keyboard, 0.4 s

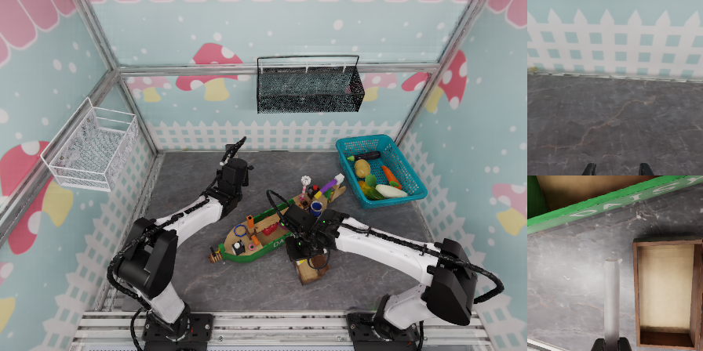R 98 761 303, -19 97 14, 96 15 25, 7. L -111 676 586, -10 39 91, 99 4 9, 24. Camera 886, 0 78 63, 100 0 0

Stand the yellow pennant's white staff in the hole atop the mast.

R> a25 r33 w8 k8 e8 j6 x7 L> a11 f1 w1 q1 x1
